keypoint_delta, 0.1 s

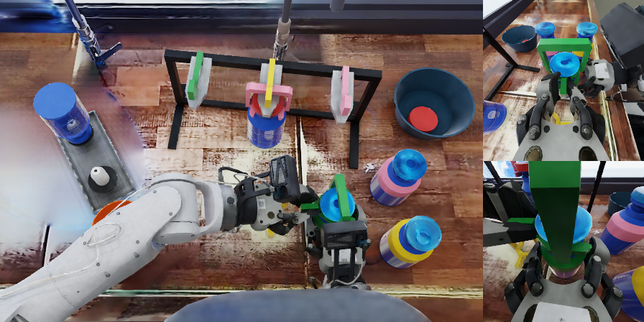R 167 818 240, -9 17 98, 100 0 9, 83. L 125 770 232, 95 30 11, 11 0 -99, 10. Camera 893, 0 92 38, 100 0 0

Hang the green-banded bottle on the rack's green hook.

R500500501468500497532500502 L500500500499500510501500489
